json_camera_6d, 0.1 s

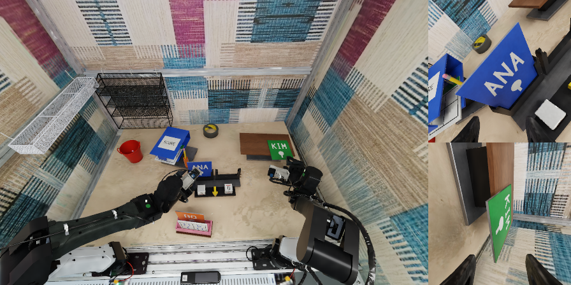R 351 99 789, 1 -52 85, 4 -85 -52, 59. L -109 150 715, 33 -32 89, 70 72 0, 53. Camera 784, -1 -65 -76
{"right": {"position": [0.351, 0.099, 0.789], "rotation": [-0.999, -0.038, -0.008, 0.036, -0.852, -0.523], "gripper": 0.059}, "left": {"position": [-0.109, 0.150, 0.715], "rotation": [0.637, -0.617, -0.462, 0.695, 0.719, -0.002], "gripper": 0.053}}

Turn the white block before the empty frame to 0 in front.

{"right": {"position": [0.350, 0.103, 0.782], "rotation": [-0.999, -0.019, 0.034, -0.010, -0.730, -0.683], "gripper": 0.060}, "left": {"position": [-0.073, 0.164, 0.707], "rotation": [0.437, -0.829, -0.350, 0.898, 0.427, 0.108], "gripper": 0.060}}
